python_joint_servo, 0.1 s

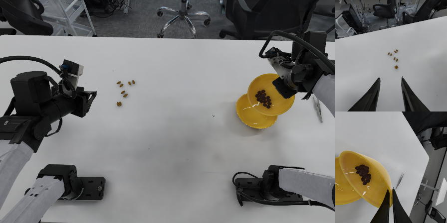R joints -4 72 55 -41 19 -40, 309 -384 170, 48 -35 -81, 37 -75 55, 4. L joints -2 42 33 -28 15 11, 262 257 184, 76 -28 -59, -35 -94 0, 40. Camera -81 2 715, 46 1 -89, 1 -100 -1
right.servo_j([-0.063, 1.260, 0.960, -0.724, 0.330, -0.693])
right.gripper.move(0.004)
left.servo_j([-0.042, 0.741, 0.569, -0.488, 0.258, 0.192])
left.gripper.move(0.040)

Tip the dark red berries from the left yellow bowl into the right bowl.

right.servo_j([-0.066, 1.267, 0.959, -0.723, 0.326, -0.696])
right.gripper.move(0.000)
